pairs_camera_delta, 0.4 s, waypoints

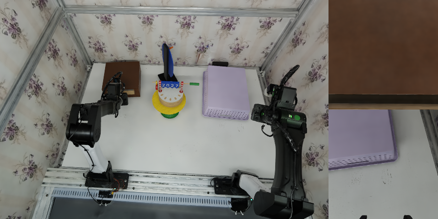R 401 15 789, 16 -5 99, 97 22 -14, 32. L -252 -74 1095, -3 -25 97, 100 -5 2, 39. Camera 950, -1 -50 -86

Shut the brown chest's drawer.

R: position x=+0 y=+0 z=+0 grip=-1 | L: position x=+1 y=-22 z=-10 rotation rx=+4.2 ry=+0.2 rz=+0.7
